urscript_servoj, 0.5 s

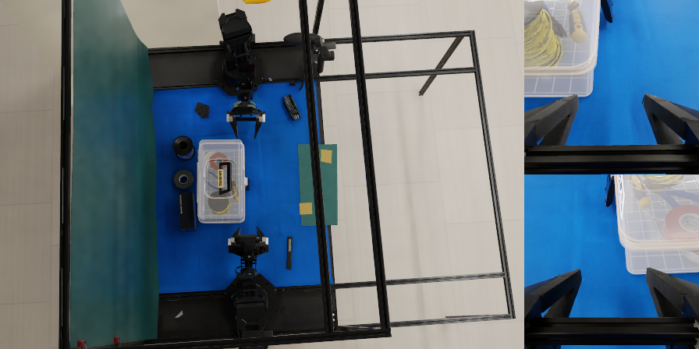R joints 15 -8 79 23 -46 -7, -17 -174 70, 6 90 -44, 100 -7 -2, 61. L joints 0 -18 82 5 -33 -4, -7 198 67, -4 -86 -52, -100 4 1, 61. Camera -38 548 2556, -1 -22 -98, -100 6 0
servoj([0.2663, -0.1397, 1.3841, 0.3986, -0.8032, -0.1164]) # right
rq_move(0) # right
servoj([0.0069, -0.3186, 1.4372, 0.0834, -0.5769, -0.0629]) # left
rq_move(1) # left

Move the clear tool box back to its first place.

servoj([-0.5418, 0.1196, 1.4033, -0.5023, -1.1715, 0.0359]) # right
rq_move(1) # right
servoj([0.8479, 0.0661, 1.3356, 0.9833, -1.0575, -0.1786]) # left
rq_move(0) # left
